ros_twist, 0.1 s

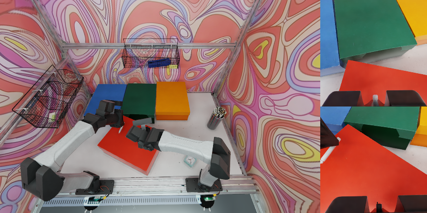R 193 32 166, 60 24 -76, 27 -96 -9, 8. L 307 168 179, 60 -28 -75, -27 -95 14, 7. Camera -123 -52 866, 64 -2 -77, -2 -100 0

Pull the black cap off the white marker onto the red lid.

right_twist: {linear: {x: 0.007, y: -0.003, z: -0.075}, angular: {x: -0.07, y: 0.01, z: 0.04}}
right_gripper: {position: 0.000}
left_twist: {linear: {x: -0.001, y: 0.014, z: -0.086}, angular: {x: 0.05, y: 0.02, z: -0.04}}
left_gripper: {position: 0.000}
